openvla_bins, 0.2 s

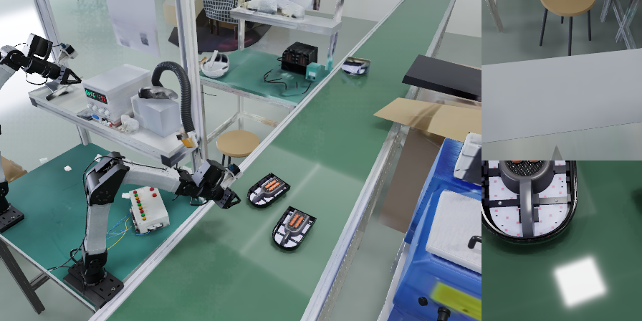R -25 134 1278, 61 25 76, 60 48 -64, 47. L -652 -320 1393, 51 15 85, 76 39 -52, 11. Camera 1018, 1 -80 -60

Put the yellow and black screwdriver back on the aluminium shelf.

139 125 144 127 125 129 129 134 134 139 124 126 131 0
